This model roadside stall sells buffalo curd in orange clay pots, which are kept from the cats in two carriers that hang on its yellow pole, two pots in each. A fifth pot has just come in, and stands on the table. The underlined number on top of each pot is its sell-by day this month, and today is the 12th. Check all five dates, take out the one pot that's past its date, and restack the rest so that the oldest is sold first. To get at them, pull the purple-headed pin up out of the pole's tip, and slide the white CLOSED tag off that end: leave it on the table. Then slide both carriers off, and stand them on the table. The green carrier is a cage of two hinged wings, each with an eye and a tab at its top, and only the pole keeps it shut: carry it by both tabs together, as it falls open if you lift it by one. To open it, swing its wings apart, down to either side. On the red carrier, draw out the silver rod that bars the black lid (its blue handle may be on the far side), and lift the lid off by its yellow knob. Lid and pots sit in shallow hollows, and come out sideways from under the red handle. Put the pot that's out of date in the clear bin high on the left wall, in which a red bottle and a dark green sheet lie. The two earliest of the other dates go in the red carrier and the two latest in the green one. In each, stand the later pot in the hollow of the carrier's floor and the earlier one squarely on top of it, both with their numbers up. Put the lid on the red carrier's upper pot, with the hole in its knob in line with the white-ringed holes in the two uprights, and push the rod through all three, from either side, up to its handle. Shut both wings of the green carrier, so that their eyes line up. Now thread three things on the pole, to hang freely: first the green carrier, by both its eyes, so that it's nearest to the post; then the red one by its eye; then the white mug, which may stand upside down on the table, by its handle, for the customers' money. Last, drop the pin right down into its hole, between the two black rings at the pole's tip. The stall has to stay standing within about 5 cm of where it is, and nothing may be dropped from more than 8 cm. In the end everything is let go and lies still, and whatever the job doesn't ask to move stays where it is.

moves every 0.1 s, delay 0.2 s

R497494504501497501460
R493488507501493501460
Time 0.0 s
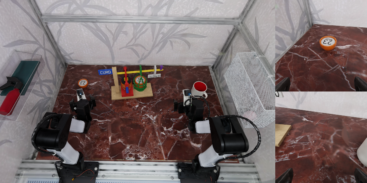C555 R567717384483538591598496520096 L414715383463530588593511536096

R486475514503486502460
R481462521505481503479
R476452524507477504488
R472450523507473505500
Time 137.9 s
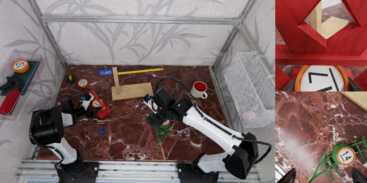C555 R521696341472591529572500569087 L440721376569535563568500426068

L500499500501500500491
L500499500501500500491
L500493500
L500488500
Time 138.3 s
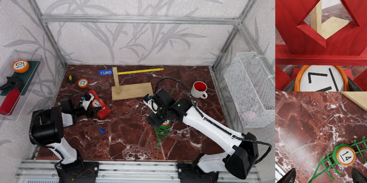C555 R521696341472591529572500569087 L440721376569534564568500426068

L500480500
L500473501
L500478502
L499486503
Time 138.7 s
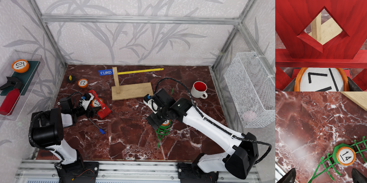C555 R521696341472591529572500569087 L440718375569534564568501426068

L492493495
L484495487
L475492478
L470491471
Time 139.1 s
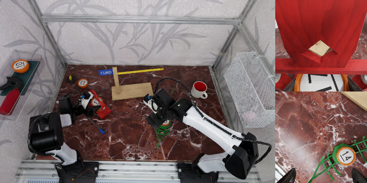C555 R521696341472591529572500569087 L438716375568535564568500427068

L473492467500504498490
L490484458499506497490
L505473451500507497490
L526459446501507497490
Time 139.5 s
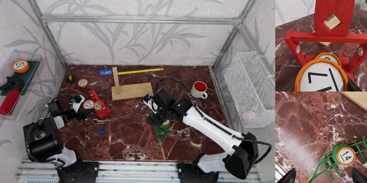C555 R521696341472591529572500569087 L427716367565537566571501429068

L539455445500507495490
L547466451496506493490
L547478460493505491490
L545485467491504490490
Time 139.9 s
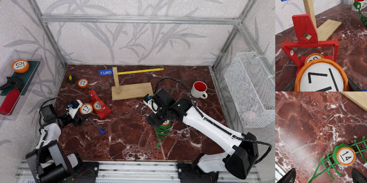C555 R521696341472591529572500569087 L433701353566535566567512427068

L528493479490500491490
L528500490490499492490
L532505498491498494490
L540509501492499495490
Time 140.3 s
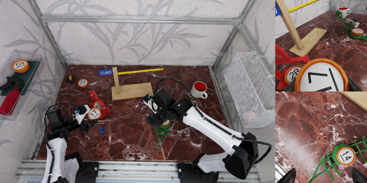C555 R521696341472591529572500569087 L446695345572533562563509423068

L525501506496496497490
L518502517499493497490
L516509524501491498490
L525518524501494498490
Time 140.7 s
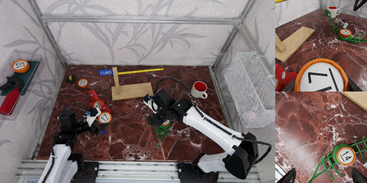C555 R521696341472591529572500569087 L459700342576535555559501419068

L517510522502494498490
L516503527506493497490
L518500531508493497490
L526504530509496497490
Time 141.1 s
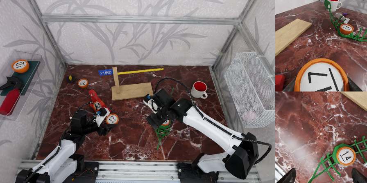C555 R521696341472591529572500569087 L467711345575540552559495419068

L519501526508496496490
L518498529509495496490
L522491533512495495490
L530496537511497495490
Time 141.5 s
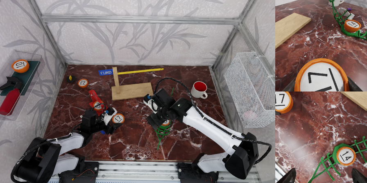C555 R521696341472591529572500569087 L474719349575542551559494419068

L523490534510496495490
L523484540512496494490
L524482543512496493490
L530491545509497494490
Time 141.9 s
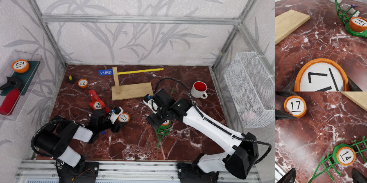C555 R521696341472591529572500569087 L482725355574542552559496419068

L522492535507497495490
L522492534506497496490
L521493534506497496490
L523497535505497496490
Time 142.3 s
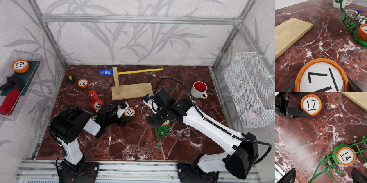C555 R521696341472591529572500569087 L490727365575539554559498419068

L519499531503497497490
L513496522503497497490
L509497518503497497490
L506501514502498497490
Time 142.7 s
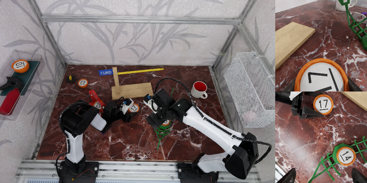C555 R521696341472591529572500569087 L496729372575537555559499419068

L506505513502498497490
L505502512503498497490
L506498512504498497490
L506495513504498496490
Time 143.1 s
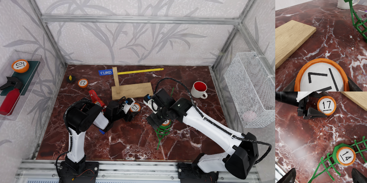C555 R521696341472591529572500569087 L497733374575538554560498420068

L506497513504498497490
L505499512503498497490
L504499509502498498490
L503499507
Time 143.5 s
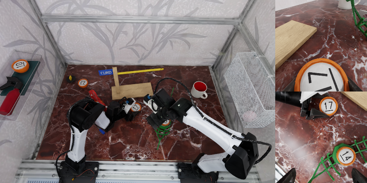C555 R521696341472591529572500569087 L498733376575536556560499420068

L502499506
L501499506
L501499506
L501499505
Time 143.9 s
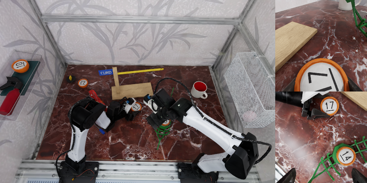C555 R521696341472591529572500569087 L499734376575535556560500420068

L501499504
L500499502
hold
hold
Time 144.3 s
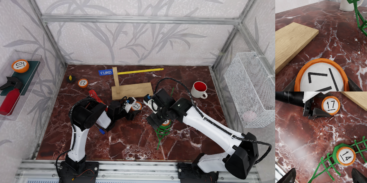C555 R521696341472591529572500569087 L499733377575534557561499421068

hold
R506505503500497500500 L500499500500500499521
R511511505499493499500 L500499500500500499521
R520521509499488497500 L500500500500500500514
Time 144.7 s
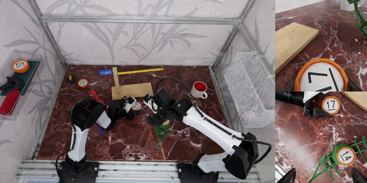C555 R521696341472591529572500570087 L499733377575534557561499421073

R524526510498483497500 L499502499
R515519506499484499500 L499503499
R513519506499482499500 L499503499
R514523508499479499500 L499503499
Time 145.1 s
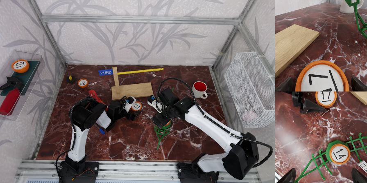C555 R530703344474594524567499574087 L499733378575533558561499421087

R514525507498480499500 L499503499
R518529508497480498500 L498495497
R514526506498480499500 L496489496
R513524505498480499500 L495483496
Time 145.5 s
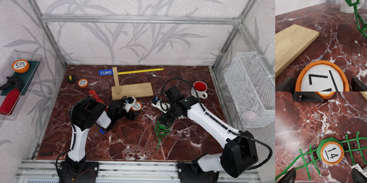C555 R536709347474595519555498583087 L499733378575533557561499421087

R509519502498484500500 L496480496
R505515501498486501500 L496479496
R503513499498489501500 L495483494
R503512499497490501500 L494484493
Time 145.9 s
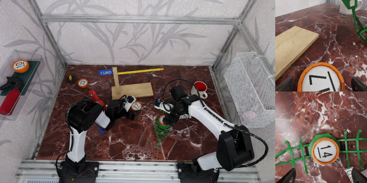C555 R541715349474595515544498590087 L499729377575533557561499421087

R503512497496492501500 L494484495
R502511497496493501500 L495486496
R502510497497494502500 L494488496
R502509497497494502500 L494489495
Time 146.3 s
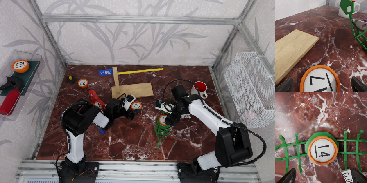C555 R543717350474596513538498593087 L498725376575534557561499421087

R502510497496495502500 L494487495
R500509496496496501500 L495489496
R498508495496496502500 L495491497
R497506495497497502500 L495495497
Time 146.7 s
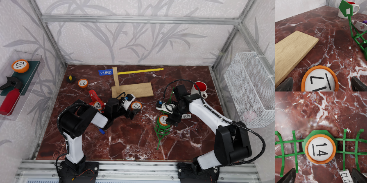C555 R545718351474596512535498594087 L498722376575534557561499421087

R497505495497498502500 L495496497
R498505494496498502500 L496495497
R498506494496498502500 L496494498
R498505494496499502500 L497494499
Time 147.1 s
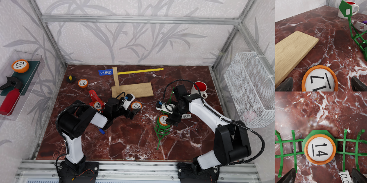C555 R545718351473596512533497594087 L497722375574535557561498421087

R499504495497499501500 L499495499
R500502497
R500501498
R501501498
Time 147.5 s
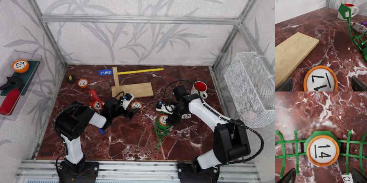C555 R544720350472595510532500595087 L497721375575534557561498421087

hold
hold
hold
hold
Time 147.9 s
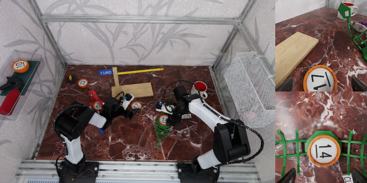C555 R544720350472595509532501595087 L496721375575534557561499421087

hold
R496507502
R492514504
R489521506
R487521508
R487515509503502501500
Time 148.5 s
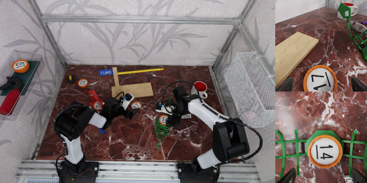C555 R544724350472596506532503595087 L496721375575534557561499421087

R489510510504502501500
R492508509504502501500
R493509508503501500500
R495507506
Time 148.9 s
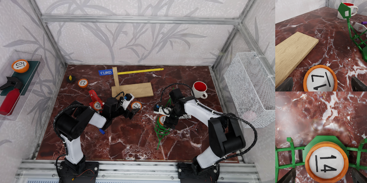C555 R542729351472596507532503595087 L496721375575534557561499421087

R495506505
R495506505
R495507504
R495509504
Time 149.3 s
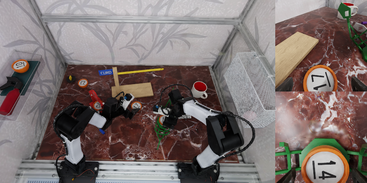C555 R541731351472596507532503595087 L496721375575534557561499421087

R496506504
R496503505
R497500504
R497499504
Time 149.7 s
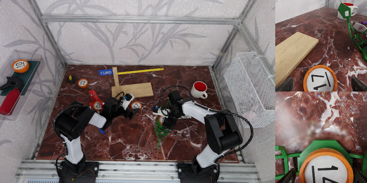C555 R541733351472596507532503595087 L496721375575534557561499421087

R497500503
R497500503
R498500503
R499500502
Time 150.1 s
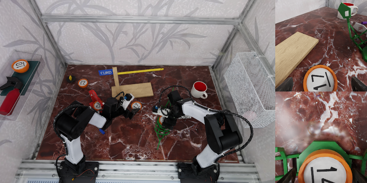C555 R540733351471595508532502595087 L496721375575534557561499421087

hold
hold
hold
hold
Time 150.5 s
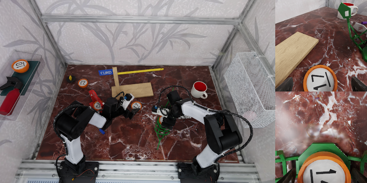C555 R540733352472596509533501594087 L496721375575534557561499421087

hold
R500500500500500500470 L496493495499497501500
R500500500500500500470 L492486490498494502500
R500500500500500500484 L486476483497489503500
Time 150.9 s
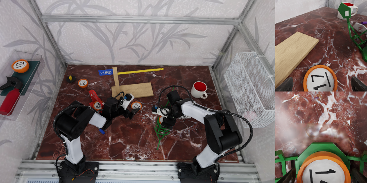C555 R540733352472596509533501594073 L496721375574534557561499421087

R500500500500500501490 L485472479495486504500
R500500500500500501490 L484482481492486504500
R500500500500500500490 L477490483490485505500
L469498482487484507500
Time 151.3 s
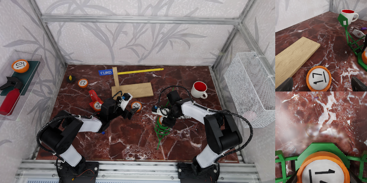C555 R540733352472596509533501594068 L493706369569532565568502426087

L465498479486483508500
L474502484489488506500
R500493500 L472505485489489506500
R500486500 L467508486489490507500
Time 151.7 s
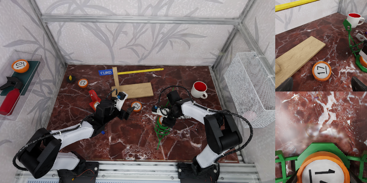C555 R540733352472596509533501594068 L485697363560536572577501436087

R500479500 L461501483489489506500
R500466501 L458494483491489505500
R499455503 L457496483491489505500
R498447504503500502490 L470504489491492505500
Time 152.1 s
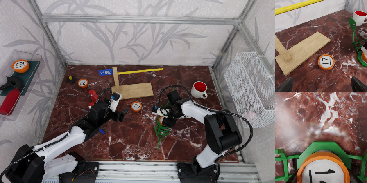C555 R540732351473596506533503594068 L476694359552541575582501442087

R499445503503500502490 L483507494492495504500
R491456504502501501490 L493508499493497503500
R483465505501503501490 L496505502495497501500
R471478509501505501490 L497500504497497500500
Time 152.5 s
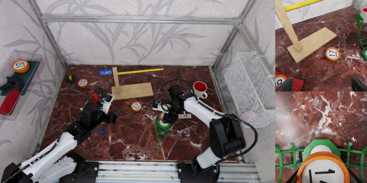C555 R539719353472596508533501594068 L469694355547547575584501446087

R464487513500507500490 L498497505498497499500
R471494514500507500490 L498497504
R470497516500508500490 L499498502
R467496519502509501490
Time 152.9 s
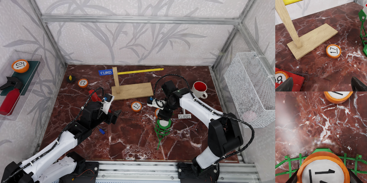C555 R529716355473596508535502594068 L468694356545549574585500448087

R462494522503509501490
R464501515504510502490
R469507507504511502490
R479514497504511502490
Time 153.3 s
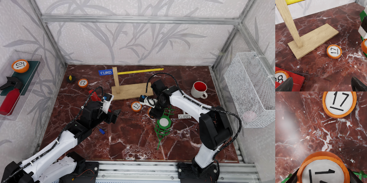C555 R519718358474596508541503591068 L468695356545550575586499449087

R486520490503510501490
R494515494502508501490
R494510498504507502490
R492506502506506503490
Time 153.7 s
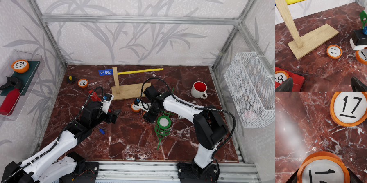C555 R515726352477597508547504588068 L468695356545550575586499449087

R493507498505505503490
R493502500505503503490
R493499505506503503490
R493498509506502504490
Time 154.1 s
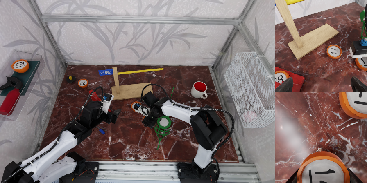C555 R515732349477597509551504586068 L468695356545550575586499449087

R494499508505502503490
R495500507505501503490
R495501506504501502490
R495503505504501502490
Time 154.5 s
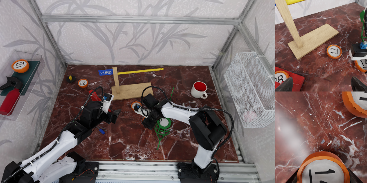C555 R514733350476596511552503585068 L468695356545549575586499449087

R495503505504501502490
R495503505503501501490
R496500506503501501490
R496500506
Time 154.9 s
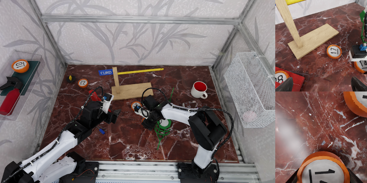C555 R514735350475596513553502585068 L468695356545549575586499449087

R497500505
R497500505
R497500504
R498500504
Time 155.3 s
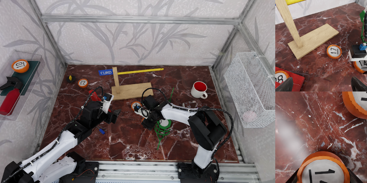C555 R514735350475596513553502585068 L468695356545549575586499449087

R498500503
R499500502
hold
hold
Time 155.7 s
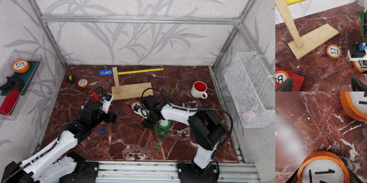C555 R513735351475596515553501585068 L468695356545549575586499449087

hold
R500500501500500500520 L494504494500500500495
R500500501500500500520 L488509487500500500495
R500499500500500500515 L479517478500501500500
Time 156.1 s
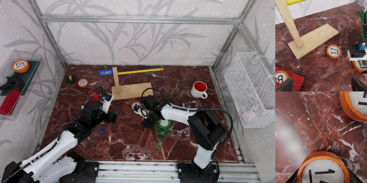C555 R513735351475596515553501585072 L468694356545549575586499449085

R500498500 L471529471
R500497500 L472534471497503503500
R500497500 L472537481497506503500
R500497500 L471539491498510502500
